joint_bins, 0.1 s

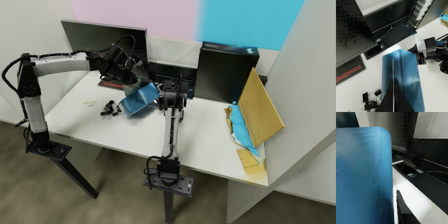R joints 9 129 51 67 -51 -8, 445 -111 55, 49 86 -13, 87 -50 -2, 15. L joints -43 109 97 -38 -7 -8, 390 -21 196, 56 -34 -76, -53 -85 0, 2. Camera -280 -387 767, 65 18 -74, 26 -96 0

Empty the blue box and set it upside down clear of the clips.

125 123 123 121 126 123 55 126 130 132 125 127 126 0
